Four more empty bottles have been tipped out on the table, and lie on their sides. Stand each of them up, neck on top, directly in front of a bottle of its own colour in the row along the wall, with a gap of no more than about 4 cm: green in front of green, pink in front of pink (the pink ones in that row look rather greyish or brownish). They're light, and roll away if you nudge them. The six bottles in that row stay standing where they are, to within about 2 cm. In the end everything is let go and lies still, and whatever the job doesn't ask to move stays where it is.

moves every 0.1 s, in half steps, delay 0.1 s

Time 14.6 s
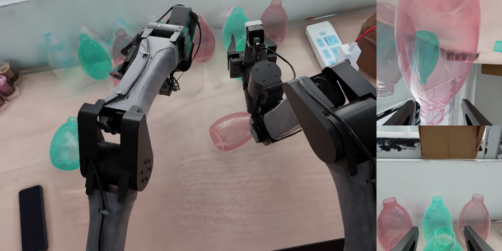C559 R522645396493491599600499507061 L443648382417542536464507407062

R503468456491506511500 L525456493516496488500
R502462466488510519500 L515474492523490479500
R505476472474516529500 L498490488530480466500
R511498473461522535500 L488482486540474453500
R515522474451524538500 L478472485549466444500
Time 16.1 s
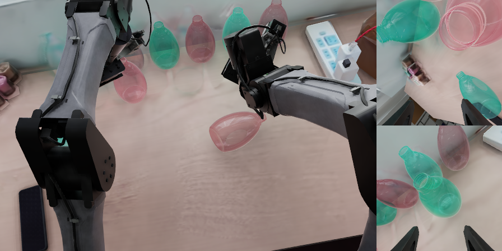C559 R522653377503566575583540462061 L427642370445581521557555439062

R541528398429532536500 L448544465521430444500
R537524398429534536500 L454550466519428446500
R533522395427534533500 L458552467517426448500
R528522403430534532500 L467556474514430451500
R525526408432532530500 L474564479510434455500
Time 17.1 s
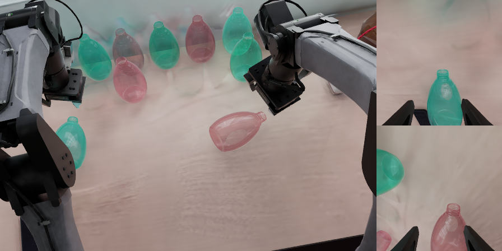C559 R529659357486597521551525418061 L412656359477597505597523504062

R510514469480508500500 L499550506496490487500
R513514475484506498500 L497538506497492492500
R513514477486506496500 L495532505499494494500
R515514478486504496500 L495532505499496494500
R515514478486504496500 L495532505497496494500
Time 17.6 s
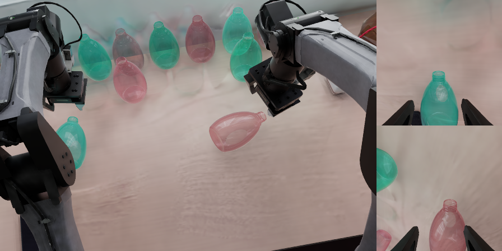C559 R528659356485597518550524416061 L413658359480598504598520507062

R514512482488504497500 L495532505497496494500
R508508487492504497500 L495524505
R503502492 L497504508
L499488510506500501500
L499484510506502503500
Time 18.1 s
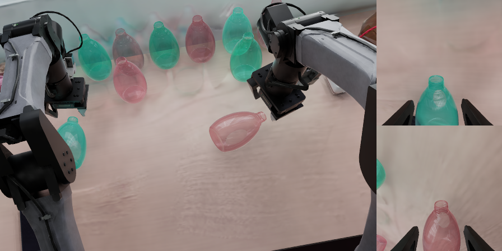C559 R530661353486598513548518414061 L412664359483599500598517509062

L500490504
L500490504
L500492504
L500492504
L500492504
L500492504
L500492504
R498522504 L496512503
R493544507502498498500 L491532505504500500500
R491566511502498498494 L490554503502500500494
R493582511502500498494 L486564500502500500494
R490574513504500499486 L483550504504500500486
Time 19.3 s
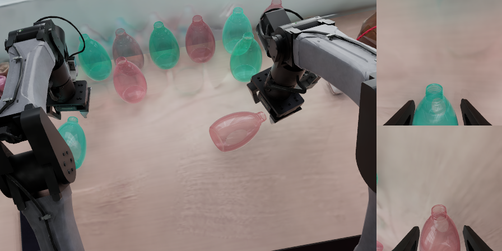C559 R530666353487599511548516414057 L412669360483599500598517509058

R490558515506498501489 L483540506506500501489
R490534515508498501494 L485522504506500501494
R493520511508498501500 L490514499
R495516505 L493506495
R496514500 L493502493
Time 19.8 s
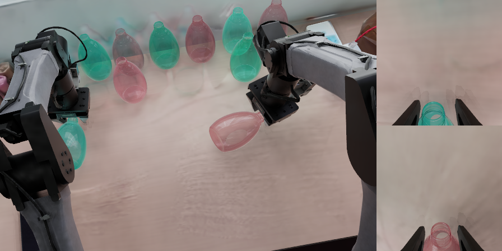C559 R529673355486598512547518414045 L410675361482598503598517510046

R496514498 L495502489
R499514496 L496502487
R498510500 L495500489
R498504502 L497494496
R498500504 L498490500
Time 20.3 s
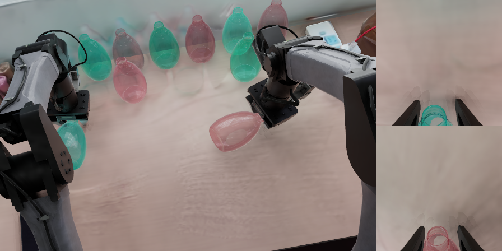C559 R529675354486598512548517414045 L410677360483598501598517509046

L500490502
L502494502
hold
hold
hold
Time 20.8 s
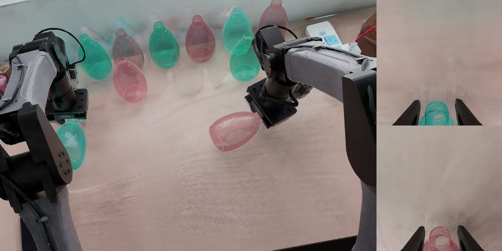C559 R528675355486598513548518414045 L409675360482598503598517509046

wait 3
R502498500500500498491 L500502500498500500491
R502498500500500498491 L500502500498500500491
R502498500500500500482 L500502502500500500482
R500498502500500500482 L500502504500500500482
R500498502500500500482 L500502502500500500482
R500498502500500500483 L500502502500500500484
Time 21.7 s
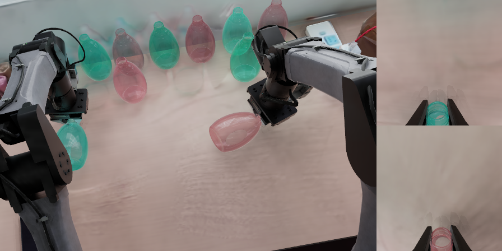C559 R529675355487598513548518414025 L409675360482598503598518509025

R500498502500500500484 L500504500498500500484
R500498502500500500491 L500504500498500500491
R500498502500500500491 L500506498498500500491
R500498502500500500491 L503512494496500500491
L503512492
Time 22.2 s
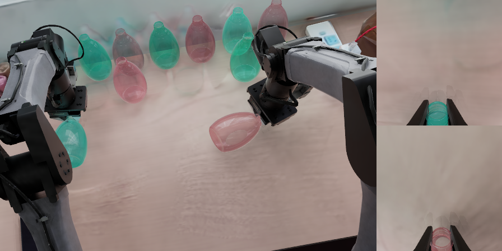C559 R529675355487598513548518414024 L409674361482598505598518510024

L503512492
L503512492
L503512492
L503512492
L503512492
L503512492
L501510494
L500506498
hold
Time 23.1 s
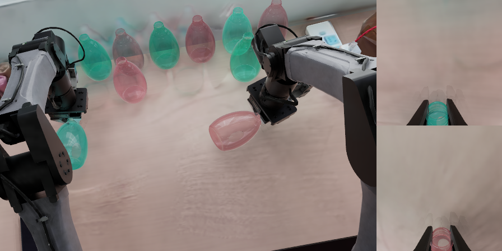C559 R528675356487598514548519414024 L409675360482598503598518509024

hold
hold
R500494496 L500490500
R500484496 L500480500
R502474502506494499490 L508460503507498507490
R505466509517488496490 L515440506516496514490
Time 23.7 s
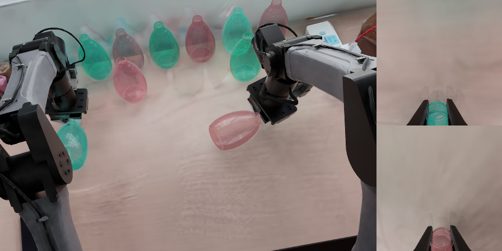C559 R529674356487598514548518414024 L409675360482598502598517509024

R515450522531478492490 L535414512531494524490
R524430537548472490490 L556386523546494532490
R535414559560466485490 L575362546564498536490
R544406580571466483490 L581348564576500538490
R556408598573466477490 L586352571582500534490
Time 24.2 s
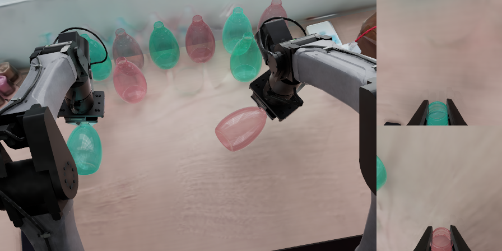C559 R532666359490595530564529429024 L424667357471595514596528509024

R568412603574470473490 L588364571585498529490
R567410607575470467490 L594374572590498521490
R565406607577472463490 L598374575593500516490
R561400606578472459490 L597370583600500506490
R559394606578474455490 L598362589603500501490
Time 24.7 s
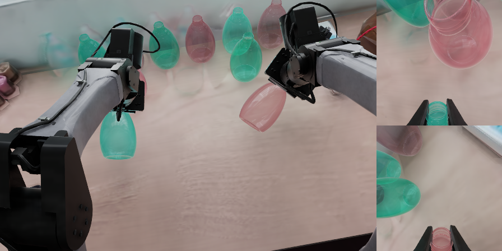C559 R543658373497583556579536451024 L445658363464581545593535511024

R554388603578478453490 L590362590606500491490
R550386599579480451490 L585362591605500485490
R541390592579482449490 L574364588603502481490
R536398585577484449490 L566360587604502477490
R523410577575488449490 L553372579600506474490
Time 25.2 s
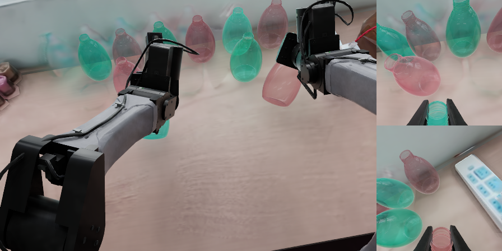C559 R551648388505558581594525476024 L464652374471557577595526517024

R513422570573492451490 L545388574594508475490
R501432557572494455490 L534408565587512479490
R490430545573494461490 L531416556585518482490
R480430534572496469490 L523414545584526486490
R469430524574496475490 L518424536582530492490
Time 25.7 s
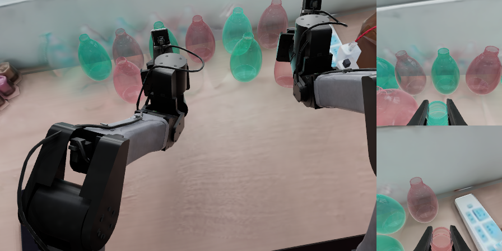C559 R552646399511526596599501488024 L472646386483519597598507516024

R470438510567498482490 L505434523573532497490
R478446499560498489490 L499444512566530502490
R489458493549500494490 L500454500556526507490
R495468489540500499490 L503462494547522508490
R499480488532500500490 L505474491535516506490
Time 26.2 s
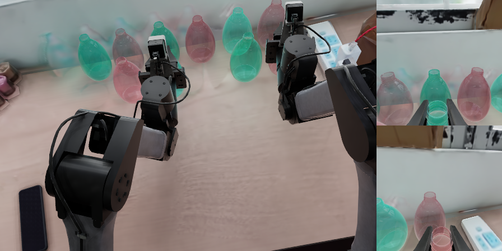C559 R547645403511502599599495490024 L472645391498489599600503502024

R500490486524500501490 L505488491526512505490
R500496484520500500490 L503492492518506504490
R500500484514500500490 L501498494512504503490
R498500484512500499490 L498498498508502503490
R498500486508500499490 L498498498506502503490
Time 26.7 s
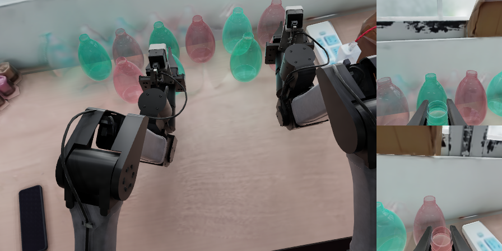C559 R547644403511494599599496489024 L473645390502481598600504499024

R498502486508498501490 L498496500506502503490
R498502486506498501490 L498498500506502503490
R498502486506498501490
R498502486506498501490
R498500488
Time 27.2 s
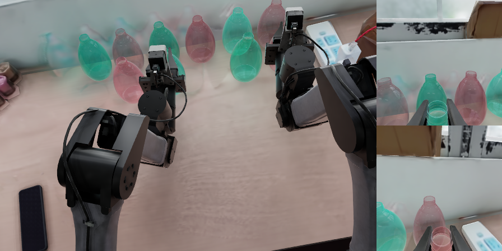C559 R547644402511493599599497488024 L473644389502479598600504498024

R497502492
R497502496 L496498501
L496498501
L496498501
L496498501
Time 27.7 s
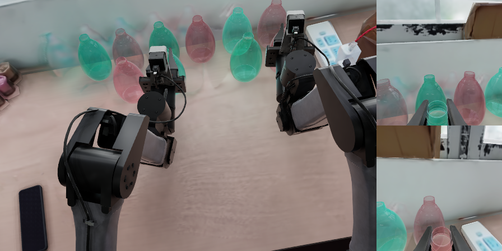C559 R547644401511491599599497488024 L473644389504478597600505497024

L496498501
R498502500498500498538 L496498501500498502539
R500502500498500500538 L496500501500498500539
R500500502500500500523 L498496502500500498524
R502492502 L504480499504500497500
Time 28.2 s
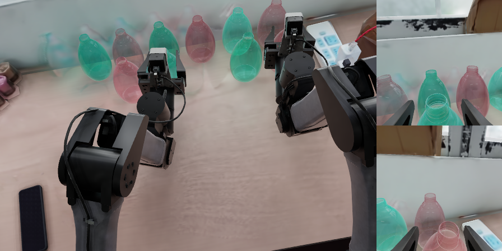C559 R547646401511492599599496489061 L472648390503481598600507498062

R504488502 L506472497507502495500
R504488502 L504472497507502495500
R504488502 L504472497507502495500
R504490502 L504472497506500497500
R502488502 L504472497506500497500
R502488502 L502474498506500497500
R502490502 L500474498506500497500
R502490502 L500474498506500497500
R502490502 L500476498506500497500
R500490502 L500484498
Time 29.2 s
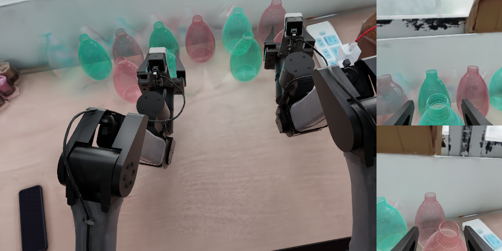C559 R547646401511492599599496489061 L472646390503480598600506498062

R500490502 L500492500
R500490502
R500492502
R500494500
R500494500
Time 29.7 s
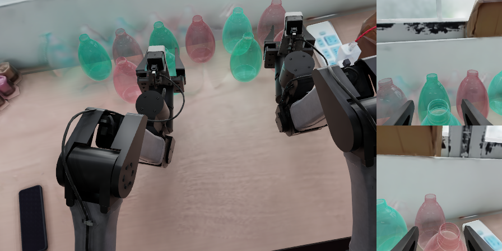C559 R547645401511492599599497489061 L472645390503479598600506498062

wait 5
L500504500
L500504500
L500504500
L500504500
R499492490 L499500488
R497486479 L501496478
R496474455 L500486454
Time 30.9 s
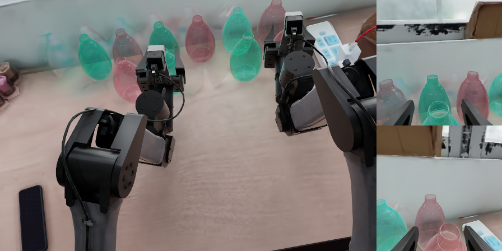C559 R547645401511491599599497489061 L471644389503478598600505499062

R494466435 L500474432
R495456425 L505450424500504500500
R501450428500498500500 L507432428504506500500
R507464442 L505444444504506500500
R509484459496498498500 L503468458
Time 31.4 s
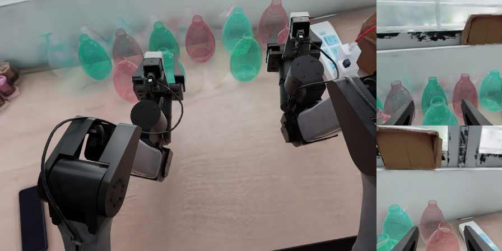C559 R546633388509488599600498490061 L472634377504477597600505497062

R505512478492498497500 L505498474496504501500
R504530486488498497500 L506516485492504503500
R499530492490498497500 L503516488494504503500
R499526492492498497500 L503516490494504503500
R497522492492498497500 L503514490494504503500
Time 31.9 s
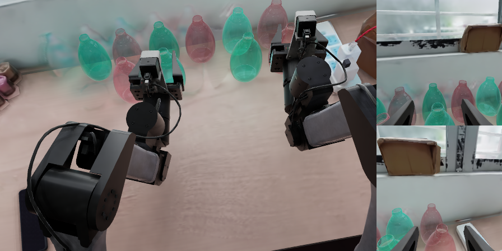C559 R547631386509488599600498491061 L472632376504476597600505497062

R499522492492498497500 L501514490494502503500
R499518494494498497500 L501512492496502501500
R499510496 L502508496
R498502498 L504506500
R498500500 L504504500
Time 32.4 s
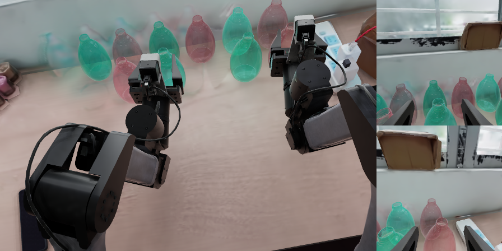C559 R547634385508491599600497491061 L472634374505478597600505497062

L504504500
L504504500
L504504500
L502504500
L502504500
hold
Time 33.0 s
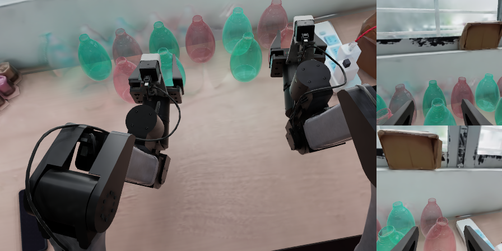C559 R546634385508491599600496492061 L472634374505478597600505496062

hold
hold
hold
hold
hold
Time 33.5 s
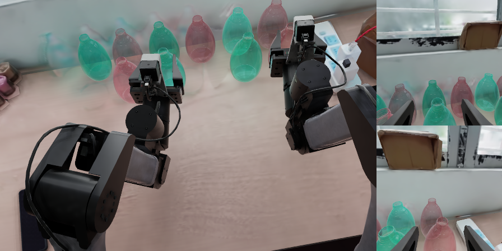C559 R546634385508491599600496492061 L472634374505478597600505496062

hold
hold
hold
hold
hold
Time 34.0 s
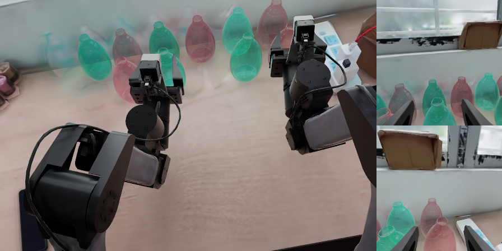C559 R546634385508491599600496492061 L472634374505478597600505496062

hold
hold
hold
hold
hold
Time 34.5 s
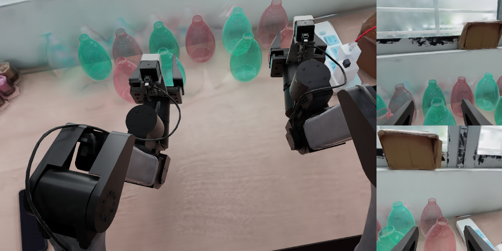C559 R546634385508491599600496492061 L472634374505478597600505496062

done
